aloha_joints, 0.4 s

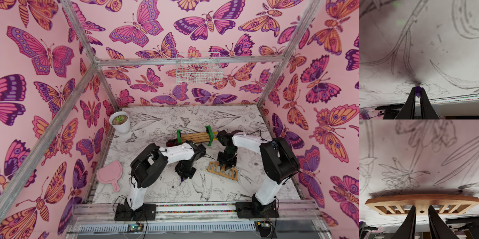R joints 23 103 60 -61 -12 42, 213 -177 22, -29 11 -95, -36 -93 0, 23. L joints -54 114 76 -68 5 -21, 161 60 23, -23 16 -96, -53 -85 -1, 11. Camera -125 71 887, 64 0 -77, -2 -100 -2
[-0.934, 1.992, 1.333, -1.180, 0.089, -0.370, 0.12, 0.396, 1.792, 1.049, -1.056, -0.204, 0.741, 0.25]

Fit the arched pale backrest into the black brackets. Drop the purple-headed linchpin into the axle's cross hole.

[-0.889, 1.829, 1.569, -1.480, 0.076, -0.295, 0.00, 0.598, 1.545, 1.079, -0.938, 0.043, 0.867, 0.00]
